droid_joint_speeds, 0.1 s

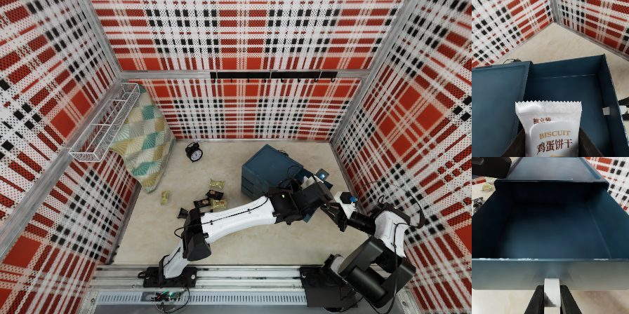R joints -46 68 45 -79 -67 -104, 212 -302 187, 62 69 -37, 75 -66 1, 13. L joints -74 121 125 -47 -35 -11, 242 -199 276, 71 -42 -57, -63 -74 -24, 40. Camera -120 49 895, 64 0 -77, 0 -100 0

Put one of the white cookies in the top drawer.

[0.00, 0.00, 0.00, 0.00, 0.00, 0.00, 1.00, 0.10, 0.43, 0.35, 0.11, 0.09, 0.11, 0.57]
